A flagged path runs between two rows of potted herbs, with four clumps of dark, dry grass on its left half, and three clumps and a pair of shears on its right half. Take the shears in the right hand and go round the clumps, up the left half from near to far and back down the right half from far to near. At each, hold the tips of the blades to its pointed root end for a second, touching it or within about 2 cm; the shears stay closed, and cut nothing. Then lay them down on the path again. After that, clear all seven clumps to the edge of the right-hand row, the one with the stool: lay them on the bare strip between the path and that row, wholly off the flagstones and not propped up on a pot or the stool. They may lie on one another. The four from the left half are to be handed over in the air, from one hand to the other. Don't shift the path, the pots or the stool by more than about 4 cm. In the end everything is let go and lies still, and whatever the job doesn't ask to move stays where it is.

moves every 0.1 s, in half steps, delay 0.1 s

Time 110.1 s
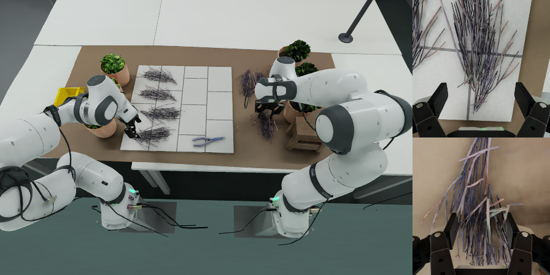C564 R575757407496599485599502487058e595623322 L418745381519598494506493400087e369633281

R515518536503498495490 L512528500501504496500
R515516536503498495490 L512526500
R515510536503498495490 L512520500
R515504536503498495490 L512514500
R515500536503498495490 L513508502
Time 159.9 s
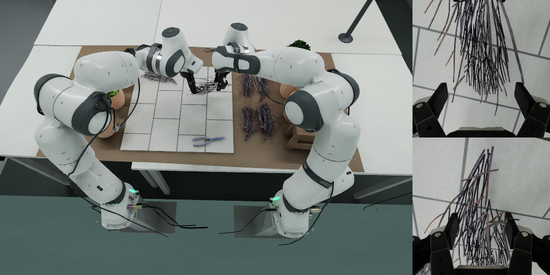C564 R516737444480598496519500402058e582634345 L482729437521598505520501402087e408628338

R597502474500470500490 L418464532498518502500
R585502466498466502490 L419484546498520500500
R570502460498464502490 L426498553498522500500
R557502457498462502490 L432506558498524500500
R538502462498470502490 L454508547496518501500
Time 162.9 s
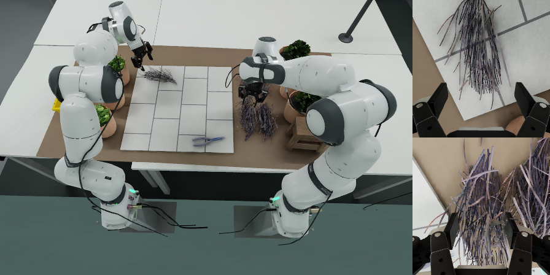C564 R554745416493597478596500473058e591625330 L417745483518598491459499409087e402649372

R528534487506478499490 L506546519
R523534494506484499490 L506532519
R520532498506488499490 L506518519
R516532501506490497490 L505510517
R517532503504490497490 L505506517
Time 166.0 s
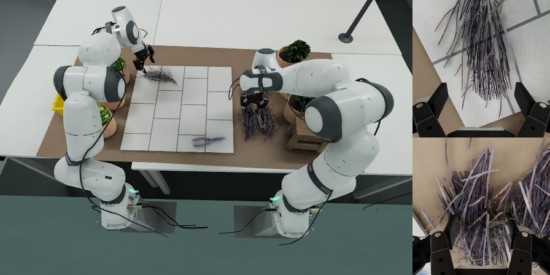C564 R557756414496598479598500483058e591626332 L417750485519598491458500409087e402652375

hold
R500498500500502500514 L500520500
R500498500500502500514 L500538500
R500498500500502500514 L500556502
R498498498500502500509 L501568508
L505556513
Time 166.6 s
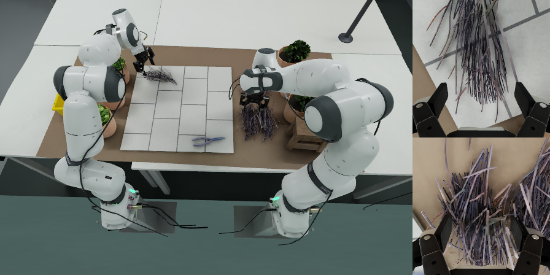C564 R558755415496598480598500482071e591626332 L417755483519598489458498409087e402653376

R497500496 L505540517
R497470496 L506522519
R497440496500506500500 L506512519
R499426494500506500500 L504508520
R493406497500516500500 L504508520
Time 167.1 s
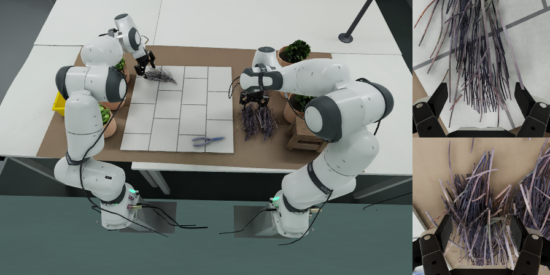C564 R557752416496598480598500482072e591626331 L417759483519598489458498409087e402654377

R486394499500526500500 L503508516
R482394499498530500500 L503508514
R465406509498540502500 L502506510502500500460
R450422516496550503500 L501504508500500500460
R437444522497556505505 L501500506500500500460
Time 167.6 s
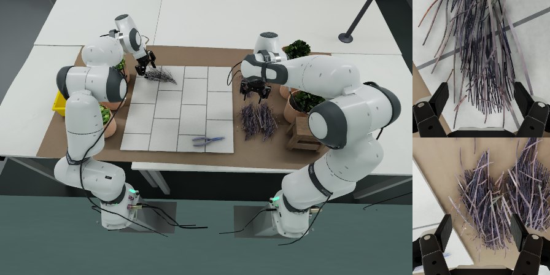C564 R555736420495598483594499465072e592625327 L418760485519598491458500409069e402655377

R430460527495560507505 L501498504500500500460
R427472532495560507507 L500502498498500500460
R425480536493560507500 L499502496498500500460
R422484541493560507505 L500500498498500500460
R421484543493560507500
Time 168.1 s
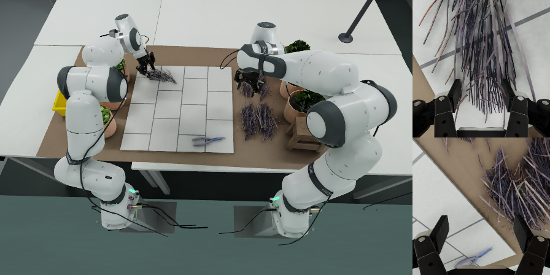C564 R545730427490599487576499435078e591626330 L418760485519598492458500409057e402655378

R419484546496560509505
R419482548498560509500
R421482545498558509505 L499470496
R424482541498554509500 L499440496500498500490
R435484533498546509500 L499428496
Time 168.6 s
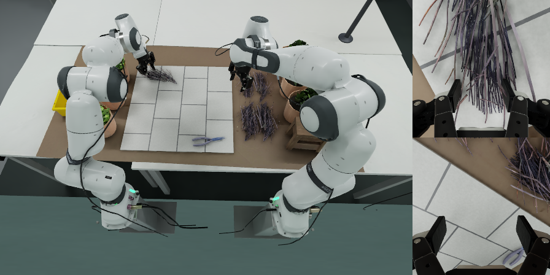C564 R534728436486599491549500413086e588628336 L418758486519598491457500410057e402655377

R430486527498542509500 L513412483500492502490
R423486525498540509500 L525406469498486502490
R415486524498540509500 L535402457498482502490
R432490517498530509500 L529426460499486504490
R428494507498522509500 L541450446499484506490
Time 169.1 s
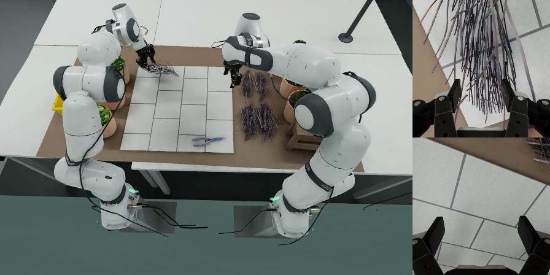C564 R524726441483598495528500404086e585630339 L423743485522597493462501407057e402650373

R425498500497518507500 L550474432499482506490
R414498496497516507500 L562484421499478506490
R424498496497512507500 L548488432501482506490
R447496498499508506500 L550486432503482506490
R472496501499506504500 L550486430503480506490
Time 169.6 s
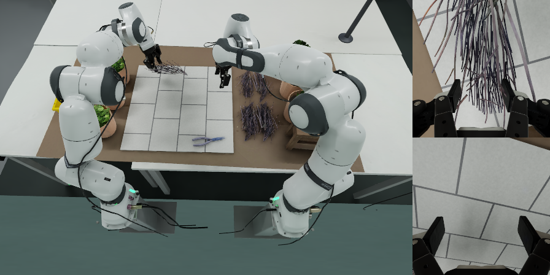C564 R512727440482598496522500403086e582632342 L434740477522597492471499404057e405644367

R486494503499506504500 L559486424503476506490
R490492502499506504500 L547488434503480507490
R490492502499506504500 L548488432503480507490
R490492500499506504500 L548488430505480507490
R492494500499504504500 L555490424505478507490
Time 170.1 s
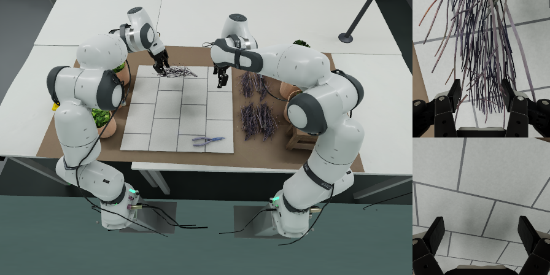C564 R512727441481598496521500402086e582632342 L447739469523597494482498402057e407639360

R491496498 L541490435505482507490
R493498497 L542488431505482507490
R495498497 L542488431505480507490
L551488427505478507490
L539490438505482507490
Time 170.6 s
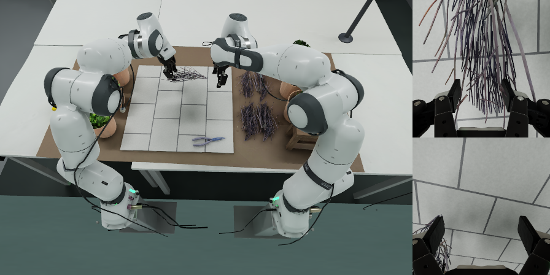C564 R511726441480598496520500402086e582632342 L459738459524597496493497400057e409636354

L541490435505482507490
L543490435505482507490
L550490430507478507490
L539490440507482507490
L541488435507482507490
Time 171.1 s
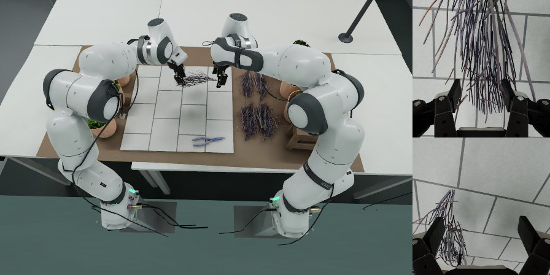C564 R510726441479598496519500402086e582632342 L472738450523597498504497400057e410633349

L537488438507482507490
L536488440507482507490
L532490445507484505490
L520490455507488505490
L511492461507490505490
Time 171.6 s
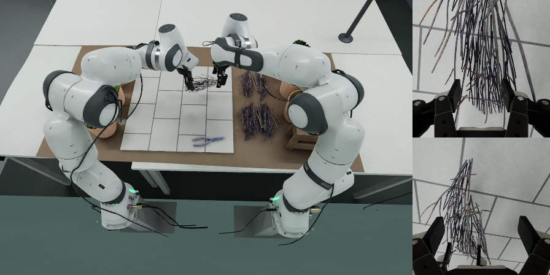C564 R510726441479598496519500402086e582632342 L482737442523597499512496401057e411632345

L504492467507490505490
L502492469507490505490
L501492471509492504490
L501492471509492504490
L499492472509494504490
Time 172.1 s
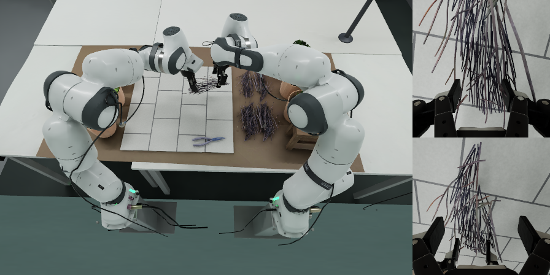C564 R510726441479598496519500402086e582632342 L486736440523597500517496401057e412632344

L499492472507494505490
L497492474507494505490
L492492479507494505490
L488494482509496504490
L485494485509496504490
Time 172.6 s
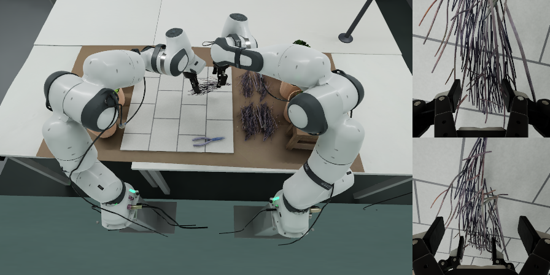C564 R511726441480598496520500402086e582632342 L488736438522597500518496402057e412631343

L485494485509498504490
L484492483509498504490
L484492483509498504490
L486494480505498505490
L486498482
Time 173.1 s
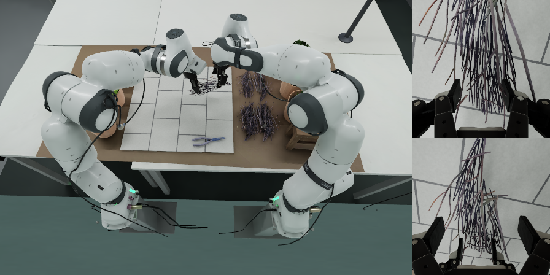C564 R511726441479598496520500402086e582632342 L488735437521598504519499402057e411631342

L488504490
L492506500
L497508505
L501506506
L503504506
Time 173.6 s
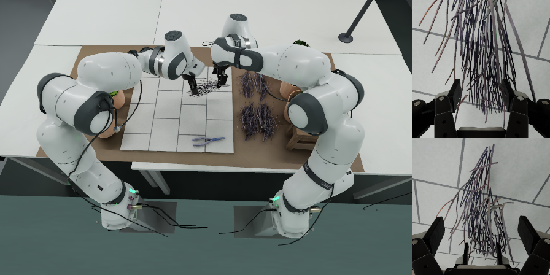C564 R510726441479598496520500402086e582632342 L485735435520598504520500402057e410629340

L505504505
L505504505
L505504505
L505504505
L503502507
L503502507
L503500507
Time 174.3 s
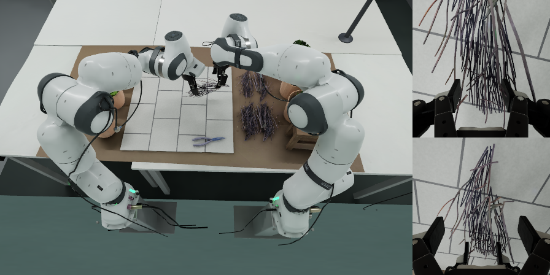C564 R510726441479598496520500402086e582632342 L486736435520598504520500402057e410629340

L503498506
L503498504
hold
hold
hold
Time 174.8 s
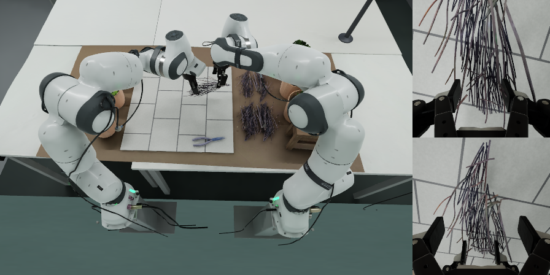C564 R511726441479598496520500402086e582632342 L486735436520598504520500402057e411630341

hold
R496522501
R492544500
R486564499
R482578499
R480562502
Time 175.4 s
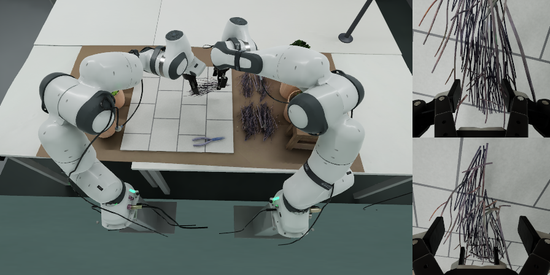C564 R511732440480598496519500402086e582633343 L486735436520598504520500402057e411630341

R481542506
R483522507
R485510509
R487506508500500500460
R487506508500500500460
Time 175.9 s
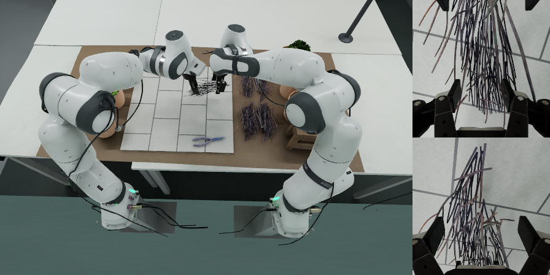C564 R510736439480598496519500402086e581634344 L486735436520598504520500402057e411630341

R487506508500500500460
R489506508500500500460
R493506503498500498460 L501496504
R494506503498500498460 L502496502
R496506501498500498460 L504496501
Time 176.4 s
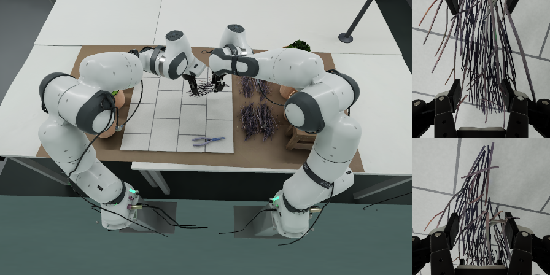C564 R509736440479598497520501402058e580634345 L485736436519598503520499402057e411630341

R498506500 L506496501
R500504498 L508494499
L508494499
L508494499
L508494499
L508494499
L508494499
L508494499
L508494499
L508494499
L508494499502500498530
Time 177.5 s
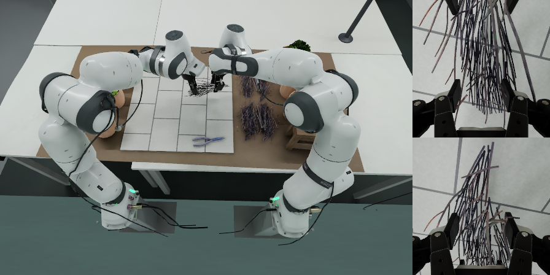C564 R508737440479598497520501402058e580635345 L485736436519598503520499402057e411630341

L506494499502500498530
L506494499502500498530
L500498498500500498522
R504494501 L487508498498498500509
R509490502 L484512499
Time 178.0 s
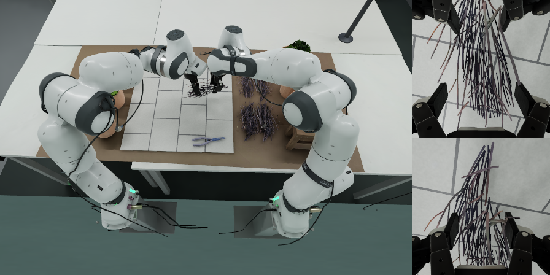C564 R507738440479598495521500402058e580635346 L488734436521598505518501402087e411630340

R509490502 L484514499
R510492500 L486512499
R508494499 L489510498
R507496497 L495506497
R506496497
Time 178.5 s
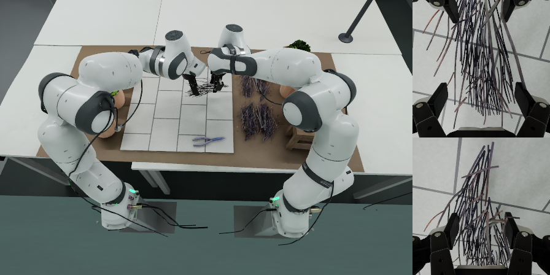C564 R508738441479598496520500402058e580635346 L486735436520598504520500402087e410630340

R506496497
R535496502 L489472496
R563498509 L475446495
R573500511 L468432492
R586502512502488500490 L448424483
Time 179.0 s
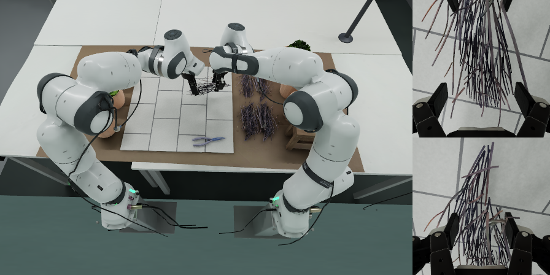C564 R513737443480598496517499401058e581635346 L484732436520598505521501402087e408629338

R588504514502480502490 L433424478
R590506515500476502490 L420430474
R569506509500480502490 L430448476
R561508511501474504490 L426456473
R553506512501470504490 L419460472
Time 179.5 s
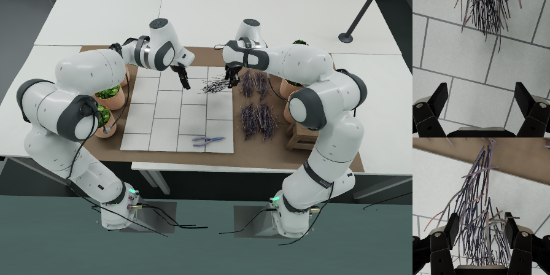C564 R529737447482598494526499403058e585634346 L474720434522598505521500402087e401625331

R556506518501464504490 L411460472
R544504518501470504490 L422466476
R539504523501468504490 L418464475
R536508528501466504490 L416462473
R535512532501462504490 L407460471501504504500
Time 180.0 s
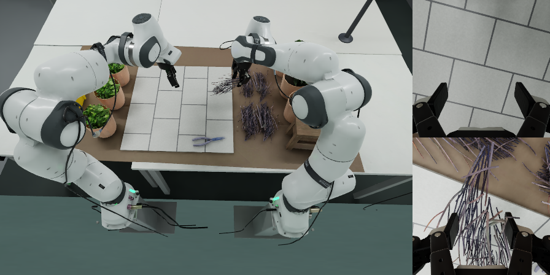C564 R539737449482598491542499409058e588634347 L461714432522597504521499402087e394623323

R529514533500468502490 L420466474501504506500
R536520540500462502490 L416464473501504506500
R543522547500456500490 L412462474501504506500
R539520544500460502490 L423468478501504508500
R546520550500456502490 L442478483501504508500
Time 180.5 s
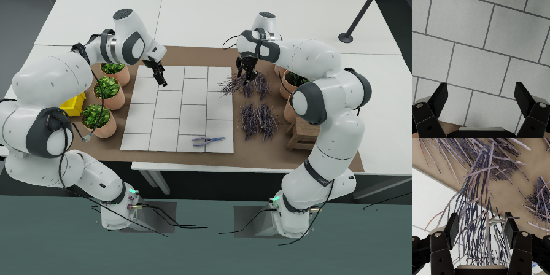C564 R547737453484598487559499419058e590636351 L448707429524597504522499402087e389623317

R553522555500450502490 L463488487501504508500
R562522558500442502490 L478496490501504508500
R567522563500440502490 L482500493501504508500
R567524565500440502490 L483500495501504508500
R567524565500440502490 L483498495501504508500
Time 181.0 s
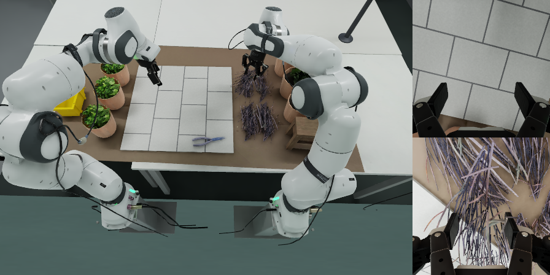C564 R560738460488598483580499440058e592642358 L445706428523597504522499402087e387623314

R565526565500438502490 L485496495501504508500
R565526565500438502490 L491496496
R561534562500440502490 L495496497
R558542560500444502490
R537538546498458502490
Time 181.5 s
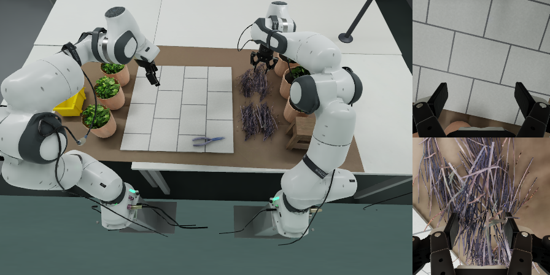C564 R574740469495598480596499471058e594649366 L443705427520598504520500402087e387623313

R524550538499468504490
R514554532499474504490
R511556526500476502490
R506546523500480502490
R502544520502484502490
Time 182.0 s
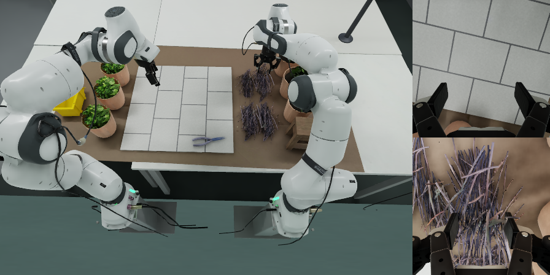C564 R578747472498598478598499483058e595655370 L443705427520598504520500402087e386623313

R498540521503488504490
R498540521505490503490
R498540521505490503490
R498542521505490503490
R497542519505490503490
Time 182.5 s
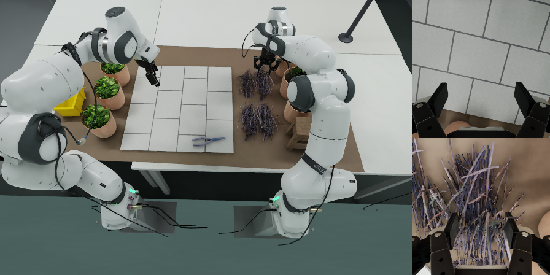C564 R579750472498597478599499484058e595657372 L443705427520598504520500402087e387623313

R499544518505490503490
R499538516505490503490
R499532516505490503490
R499526514504490501490
R499524514504490501490
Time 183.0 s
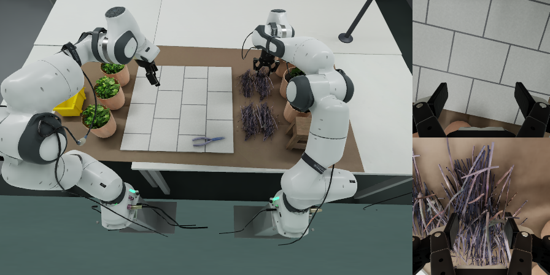C564 R579753472498597478599499484058e596658373 L443705427520598504520500402087e387623313

R499522514504490501490
R496522513505490503490
R496520511502492502490
R497516507
R497508505
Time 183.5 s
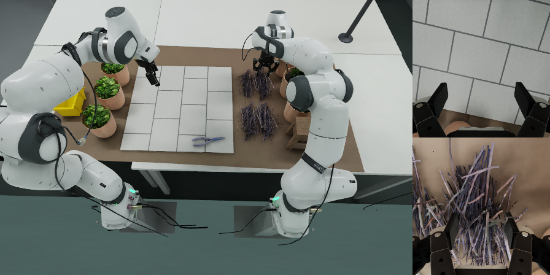C564 R579755474498598479599500488058e595659373 L443705427520598504520500402087e387623313

R497500505
R497496505
R498496502
hold
hold
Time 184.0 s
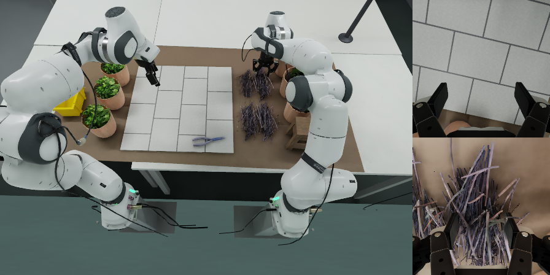C564 R579756474498598479599500488058e595659373 L443705427520598504520500402087e387623313

hold
R498500500500500500514
R498500498500500500514
R500500498500500500514
R500500498500500500509
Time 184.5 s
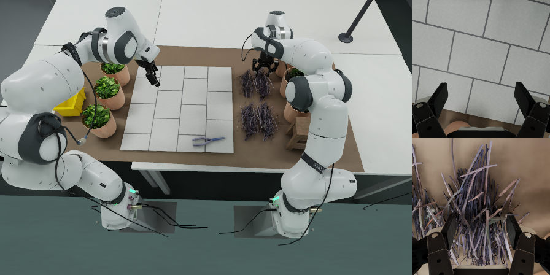C564 R578755474498598479599500489072e595659373 L443706427520598504520500402087e387623313

hold
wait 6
R500474500
R500446500
R502404498500502500504
R501370494
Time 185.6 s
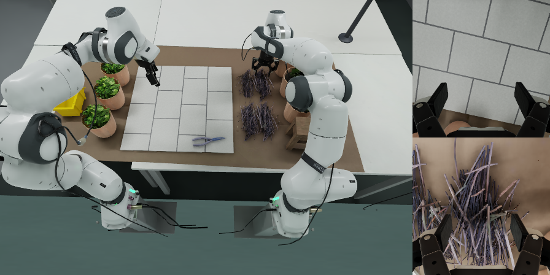C564 R578752475498598480599500489072e595658373 L443706427520598504520500402087e387623313

R502346489498502500507
R500340490
R498358490496500501505
R494380491
R493428493
